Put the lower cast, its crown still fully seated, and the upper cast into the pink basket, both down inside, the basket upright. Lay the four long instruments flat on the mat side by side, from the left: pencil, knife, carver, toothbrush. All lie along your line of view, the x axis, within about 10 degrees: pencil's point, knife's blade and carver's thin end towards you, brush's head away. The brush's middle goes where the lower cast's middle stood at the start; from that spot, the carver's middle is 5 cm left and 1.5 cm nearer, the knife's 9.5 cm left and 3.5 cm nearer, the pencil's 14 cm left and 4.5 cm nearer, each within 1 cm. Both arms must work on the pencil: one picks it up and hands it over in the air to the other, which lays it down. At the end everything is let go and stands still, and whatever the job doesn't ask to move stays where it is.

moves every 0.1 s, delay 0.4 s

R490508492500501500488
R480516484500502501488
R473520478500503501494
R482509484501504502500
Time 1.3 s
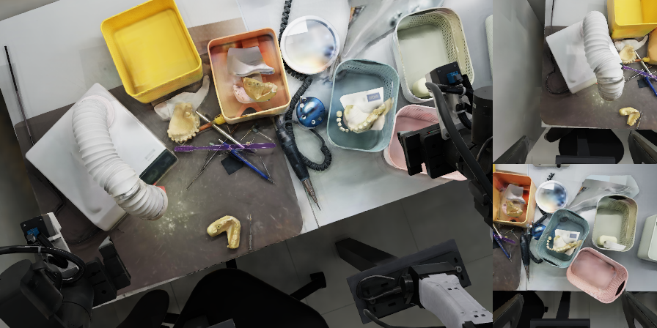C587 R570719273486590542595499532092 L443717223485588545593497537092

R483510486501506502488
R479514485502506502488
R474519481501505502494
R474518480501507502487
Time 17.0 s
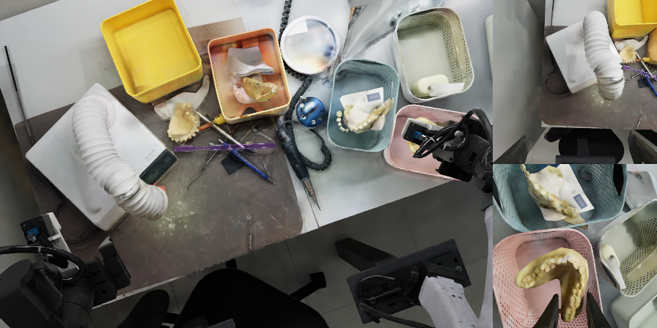C587 R586761275477588542534467588024 L443717223485588545593497537092

R496488507504499503500
R496488507504499503500
R496488507504499503500
R497488507504499502500
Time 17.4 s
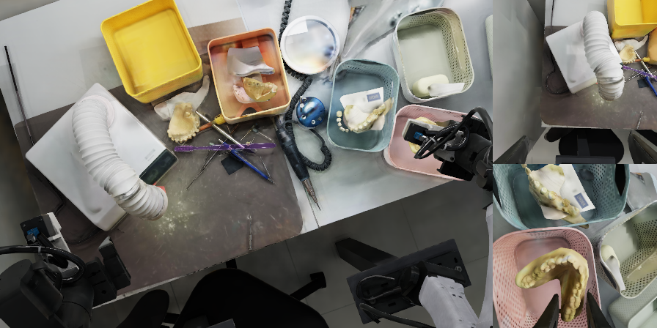C587 R586762275477588542533466588024 L443717223485588545593497537092

R497488507504499502500
R497489507504499502500
R498489506503499502500
R498490506503499502500
R498490506503500501500
R498491505503500501500
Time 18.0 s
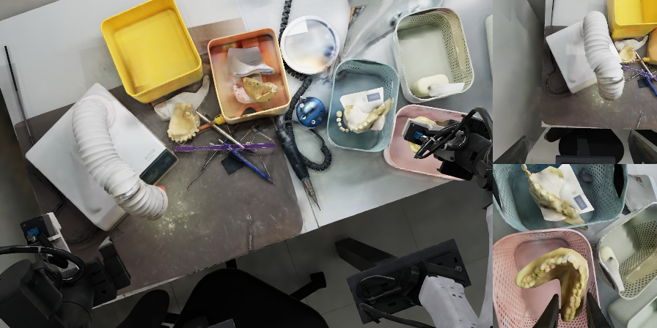C587 R586761276476587542533466588024 L443717223485588545593497537092

R498491505503500501500
R498491505503500501500
R498491505503500501500
R498491505503499501500
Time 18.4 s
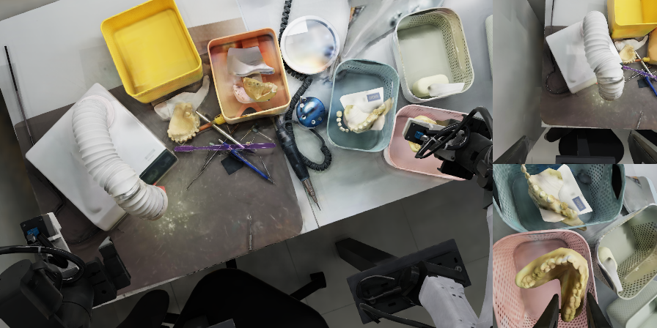C587 R586761276476587543533466588024 L443717223485588545593497537092

R498491505503500501500
R498491505503500501500
R498491505503500501500
R498491505503500501500
R498491505503499501500
R498492505
R498494503
R498495502
R498496502
R498509503496500503500
R497521503492500505500
R496528503489500506500
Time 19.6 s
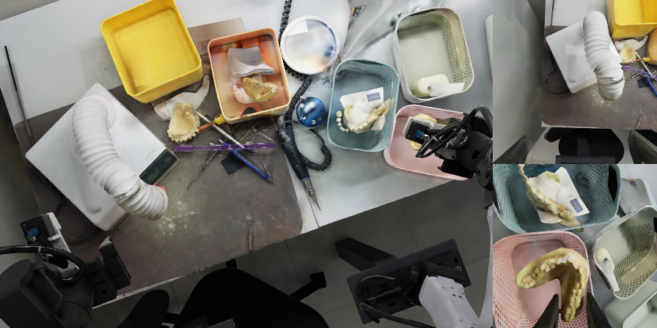C587 R586760277476586544533465588024 L443717223485588545593497537092

R495528502489500506500
R495527500489500505500
R496527499489501505500
R496527497488501505500
R496527495488501505500
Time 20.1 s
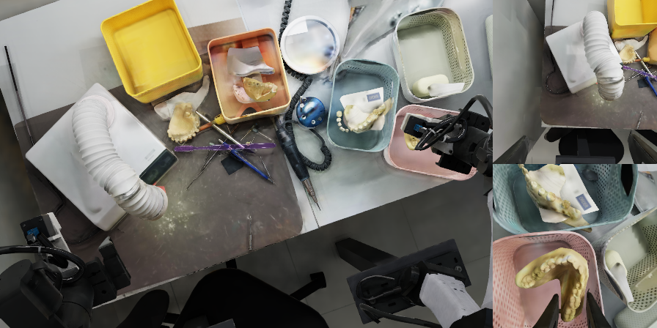C587 R586766277472589536533474591024 L443717223485588545593497537092

R495525495489501504500
R496522495490501504500
R496518495492501504500
R497512497495500503500
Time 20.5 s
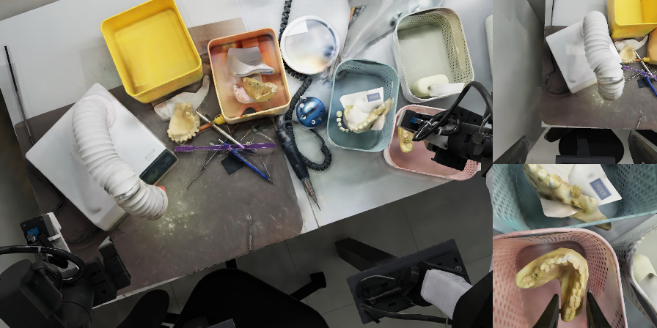C587 R585777276468592523535489593024 L443717223485588545593497537092

R497509497496500502500
R497509497495500502500
R497510496495500502500
R497510496495500502500
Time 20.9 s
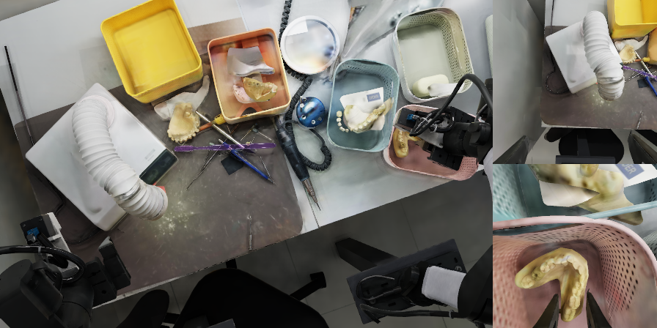C587 R585783275466593515535498594024 L443717223485588545593497537092

R498509496495500501500
R498510496495500501500
R498508497496500501500
R499505498
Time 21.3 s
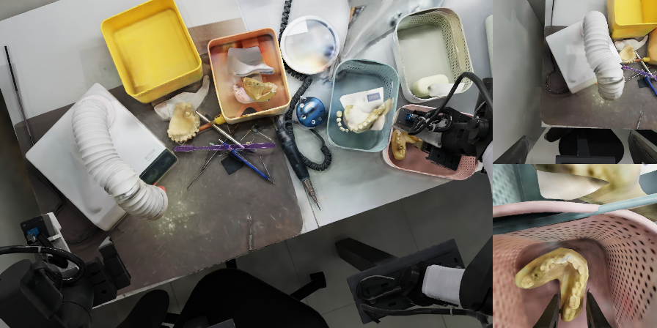C587 R584785274465593511535502594024 L443717223485588545593497537092

R499503498
R499502499
R499502499
R499502499
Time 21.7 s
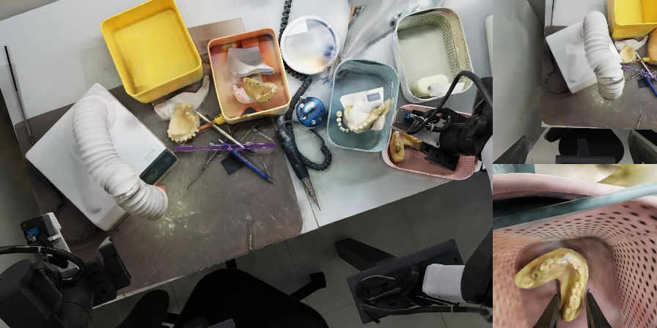C587 R584787273464593508535505594024 L443717223485588545593497537092

R499502499
R499502499
R499502499
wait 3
R500500499499501500514
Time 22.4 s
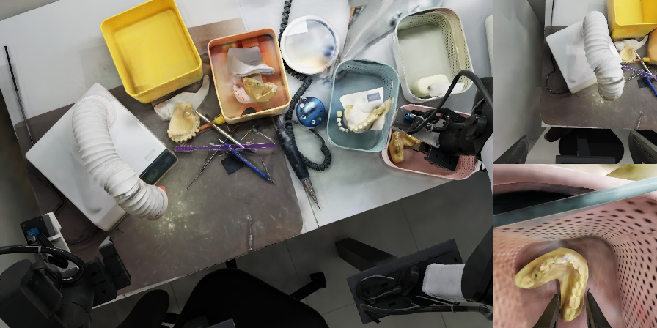C587 R584788273464593507535506593024 L443717223485588545593497537092

R500500499500501500511
R500500500500500500506
hold
hold
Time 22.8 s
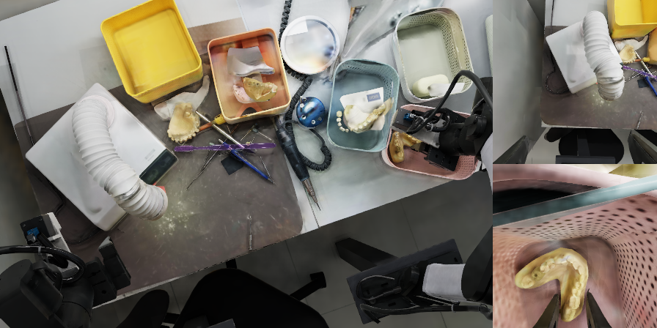C587 R584788273464593507535506593026 L443717223485588545593498537092

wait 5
R501485505507500498500
R502470510514500497500
R502455510520500496500
R501449507522499495500
R499447505523499495500
R498448504522499495500
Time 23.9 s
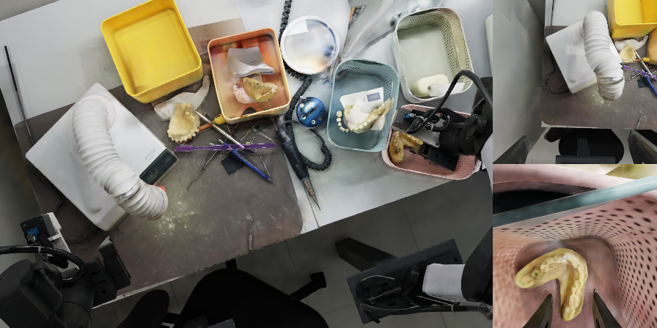C587 R584787274465593509535504593035 L443717223485588545593498537092

R481454500515497496500
R463460497507495497500
R453474495499494498500
R457485495495496499500
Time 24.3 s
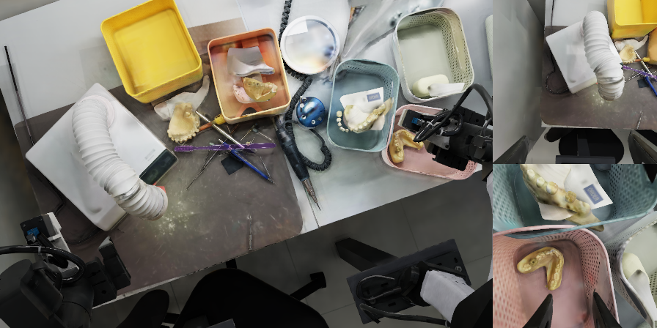C587 R585768278471589535535475591035 L443717223485588545593498537092

R463494494493498499500
R463496495493498498494
R462497494493498498494
R461496495494498498500
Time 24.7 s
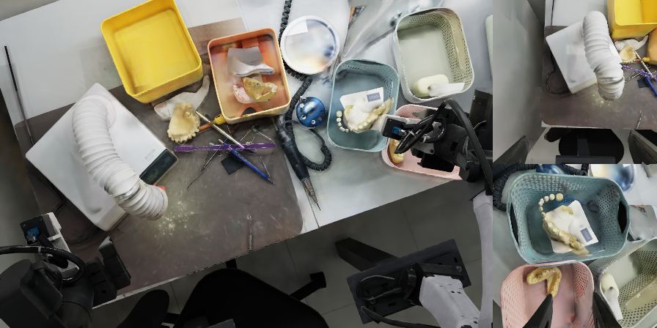C587 R571758277469588535524471593035 L443717223485588545593498537092

R461499496495498499500
R460502497496498499500
R460504497496498498500
R460507498497499498500
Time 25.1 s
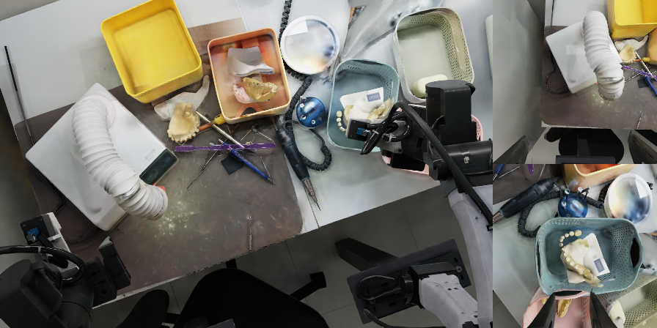C587 R557756275467591527517478596030 L443717223485588545593498537092

R461510500497499499500
R463513499497499499500
R463515499497499499500
R462516498497499499500
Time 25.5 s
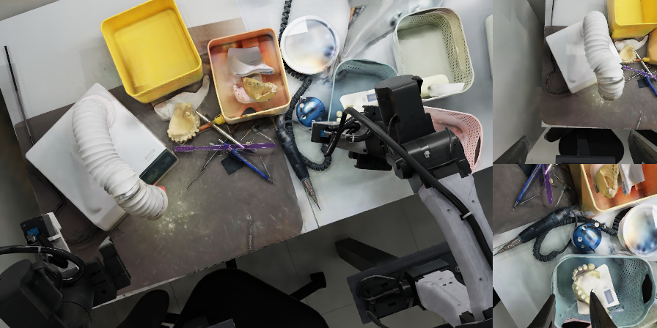C587 R545757274466592520511483598030 L443717223485588545593498537092

R462516499498499499500
R462517499498498499500
R464516499498498498500
R467515499498498499500
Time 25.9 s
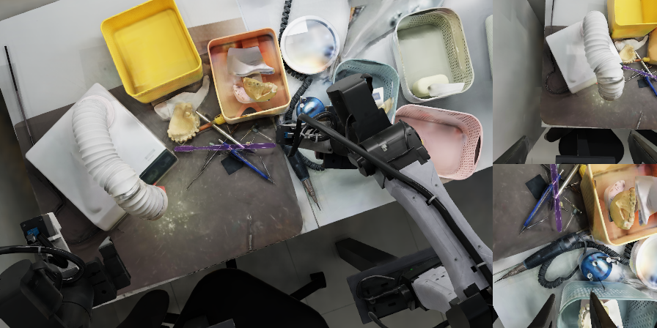C587 R531763273466593514506487599030 L443717223485588545593498537092

R475510500
R482511500499500499500
R485511501
R486513501
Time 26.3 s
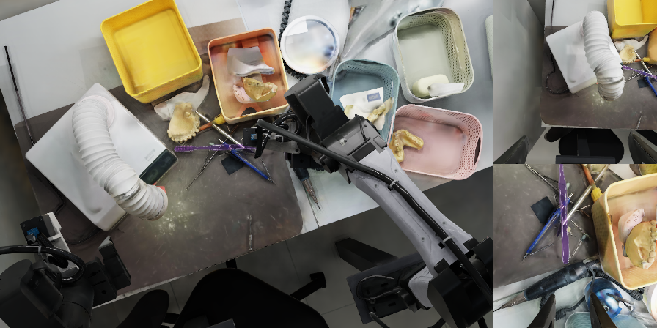C587 R518770272466594508501491600030 L443717223485588545593498537092

R489512499500500499500
R491509499
R492508500
R492508500501499500500
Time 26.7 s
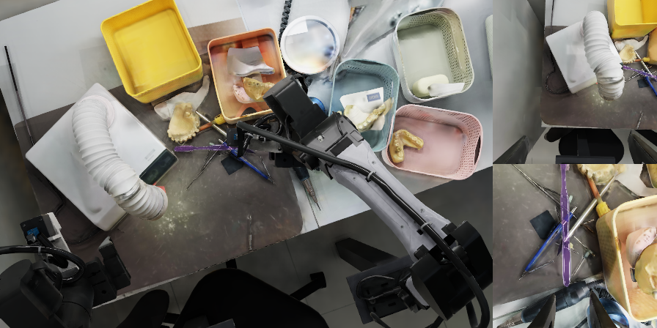C587 R513774272467594507500493600030 L443717223485588545593498537092

R492508500
R493508499
R494507497
R496506497
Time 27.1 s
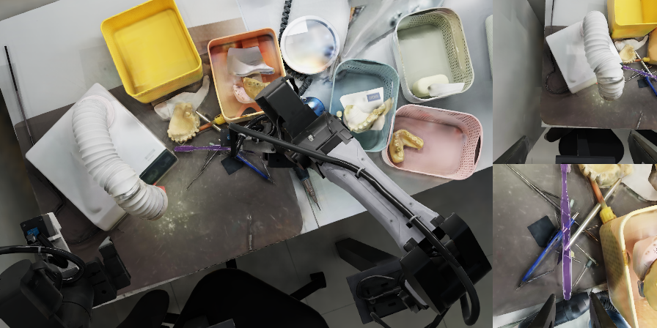C587 R510776272467594506500494600030 L443717223485588545593498537092

R498504497
R498504498
R499504497
R499504498
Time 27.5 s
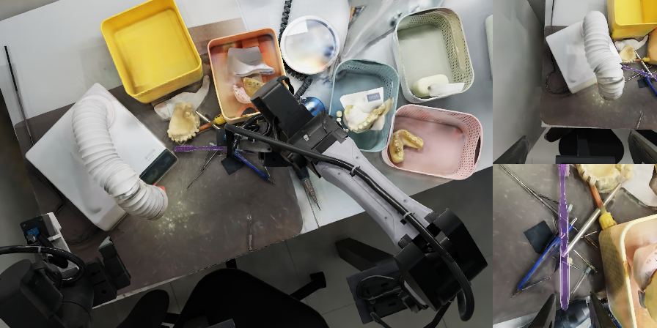C587 R509778273466594506499493600030 L443717223485588545593498537092

R499504497
R499504497
R499504497
R499504497
R499504497
R500504497
R500504498
R500504498
R501504498
R501503499
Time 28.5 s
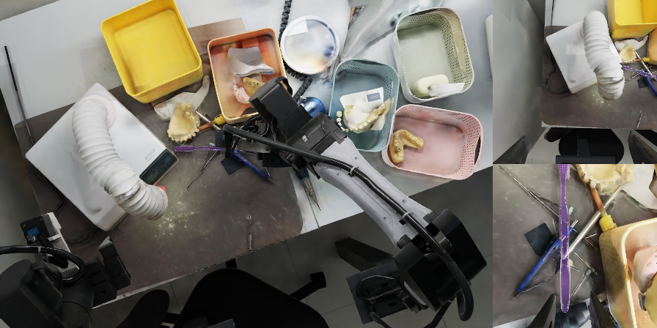C587 R508778272466594506499493600030 L443717223485588545593498537092

R501503499
R501503499
R501503499
R501503499
R501503498
R501502498
R501502499
R501502499
R501502499
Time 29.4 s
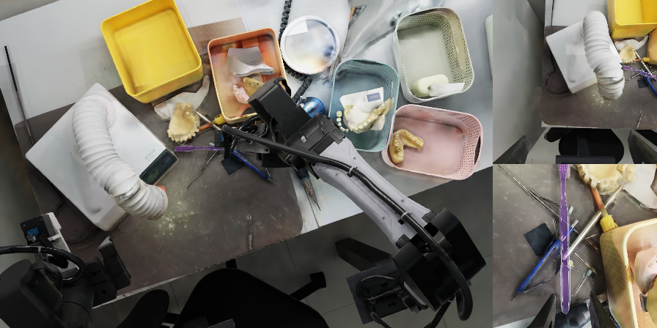C587 R508778272466594507499493600030 L443717223485588545593498537092

R501502499
R502508498498499498500
R503514497497499497500
R503514497497499497500
R503511497497498497500
R503509497498498498500
R503509497498498498500
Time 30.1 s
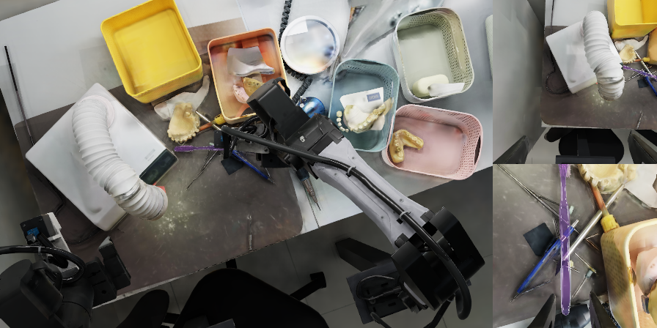C587 R508780272468595505499494600030 L443717223485588545593498537092

R503505497498498498500
R503506497498498498500
R503507497498498498500
R503508497498498498500
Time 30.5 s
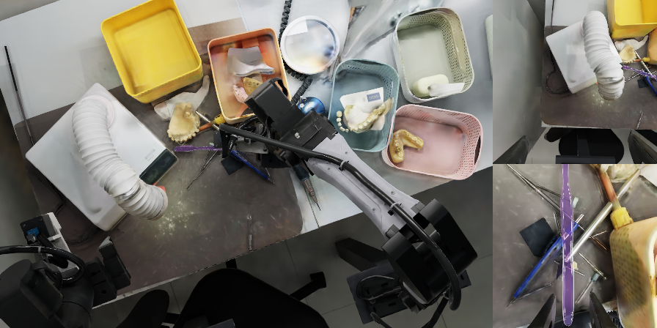C587 R509783272470595503499496600030 L443717223485588545593498537092

R503506497498498498500
R503503498
R502501498
R502500498
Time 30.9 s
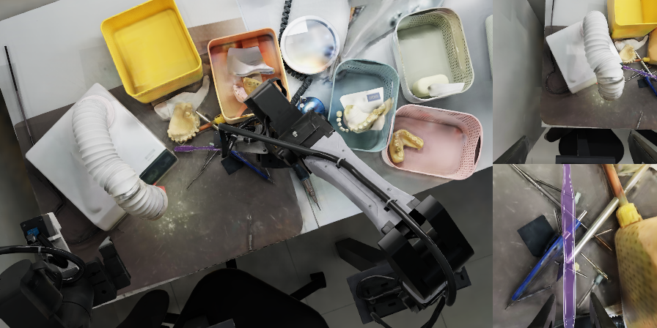C587 R509786271472596501499498600030 L443717223485588545593498537092

R502500498
R502500498
R502500498
R502500498
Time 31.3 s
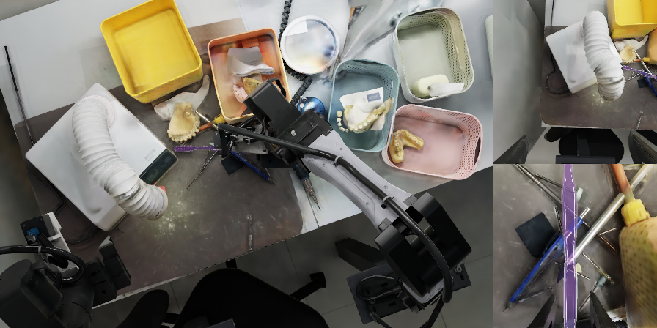C587 R509787271472596500498499600030 L443717223485588545593498537092

R502500499
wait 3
R500499500500500500470
R500499500500500500470
R500499500500500500489
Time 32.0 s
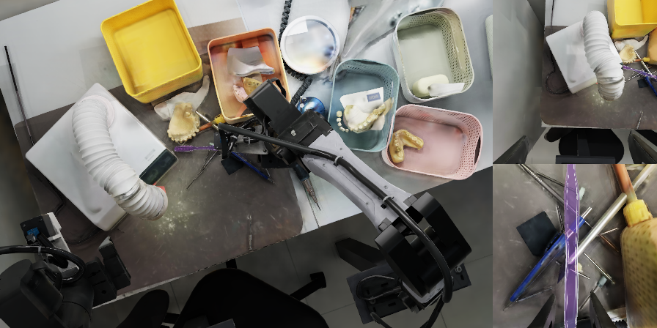C587 R509787271472596500497499600030 L443717223485588545593498537092

R500499501500500501489
R500499501500500501489
hold
hold
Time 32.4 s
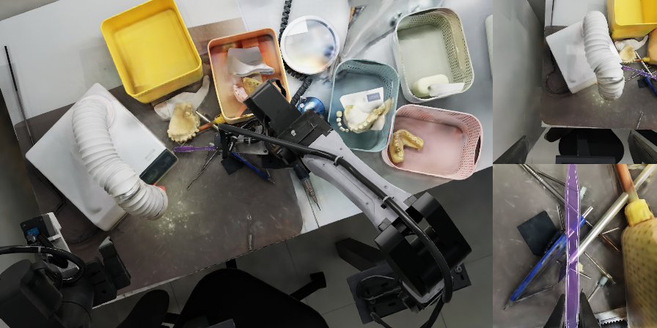C587 R510787271473596500496499600012 L443717223485588545593498537092

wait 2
R501486500500502501490
R501474501501503501490
R499461503503504502490
R496450509506505504490
R495455505507512505490
R497466496505518505490
R500478489503523503490
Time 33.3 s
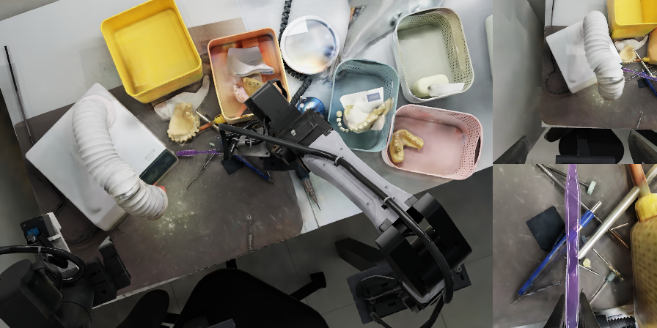C587 R511786268475597496496503600012 L443717223485588545593498537092

R500487484501526503490
R499490487501528503490
R500490488500529503490
R499489488501529503490
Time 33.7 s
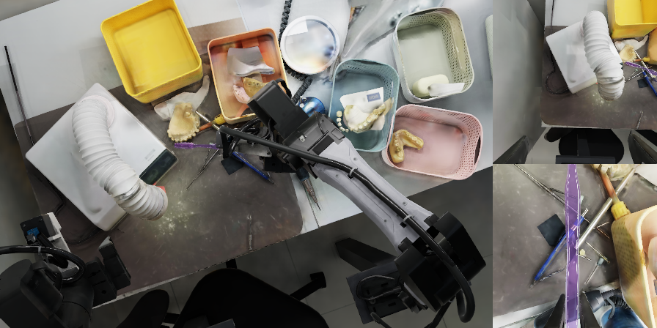C587 R511776268472596501506500600011 L443717223485588545593498537092

R499490487501529503490
R498490484501529504490
R497491483502530504490
R496493481502530504490
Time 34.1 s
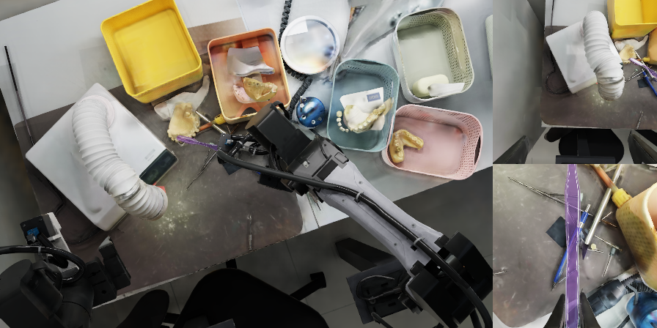C587 R511774261472596508533502595011 L443717223485588545593498537092

R495494479502531504490
R494496476502532504490
R493496474503532505490
R492500472503531504490
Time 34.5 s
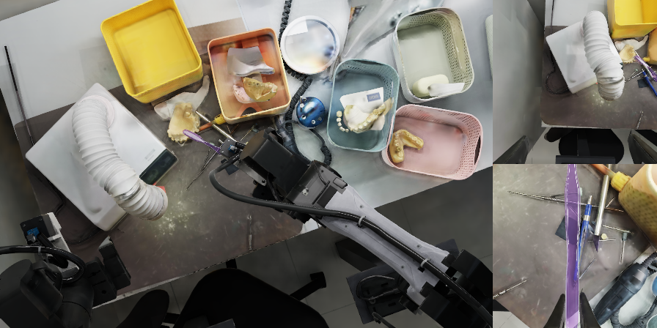C587 R509774254473595513554504584011 L443717223485588545593498537092

R492504471503530503490
R494504478503526502490
R491503478504526503490
R489503475504526504490
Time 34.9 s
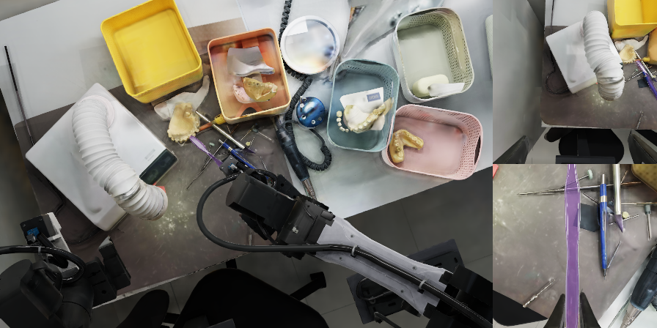C587 R507776244477596517571504571011 L443717223485588545593498537092

R488501477504523504490
R488500477504524504490
R486499477504524505490
R483497477505523506490
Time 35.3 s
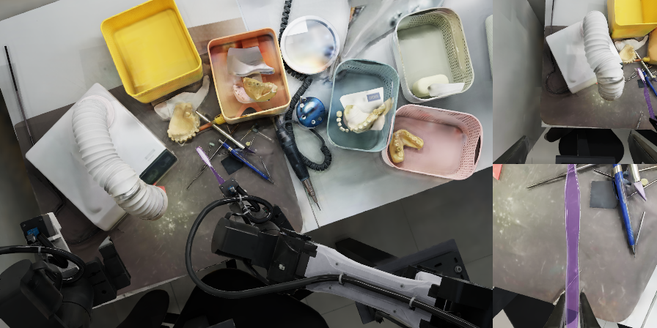C587 R503777233479595523583505555011 L443717223485588545593498537092

R487494489505518506490
R487496494505515507490
R487498495504513506490
R487500492504510505490
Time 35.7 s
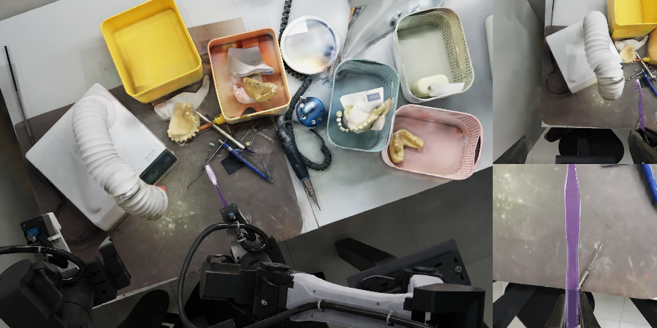C587 R501781221485595526592504540011 L443717223485588545593498537092

R488499493504509504490
R489497495504507504490
R488496497504507505490
R489496497505506504490
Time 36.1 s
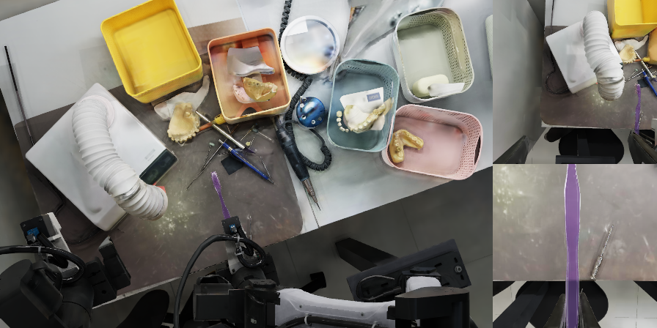C587 R499783216487595528596505527011 L443717223485588545593498537092

R489496497505505504490
R489496497504505504490
R490495499504504504490
R491494501504504504490
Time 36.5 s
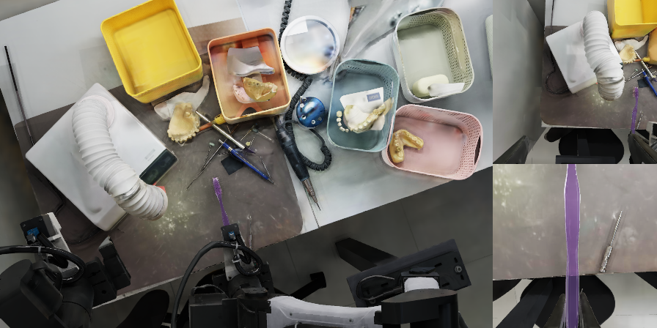C587 R498784214488595529597506523011 L443717223485588545593498537092

R492493502504503504490
R492493503505502504490
R492493503505502504490
R492493503505501503490
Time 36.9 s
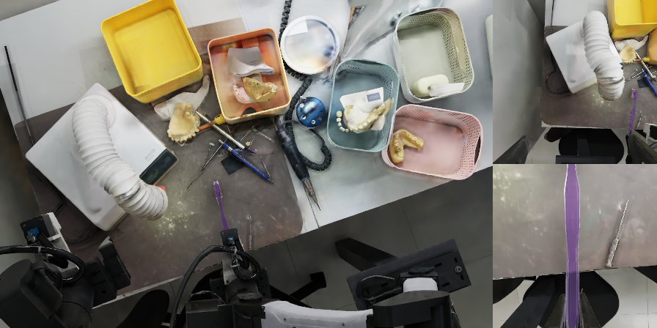C587 R497785212488595529598506520011 L443717223485588545593498537092

R493493503504501503490
R492493503504501503490
R492493503504501503490
R492493503504501503490
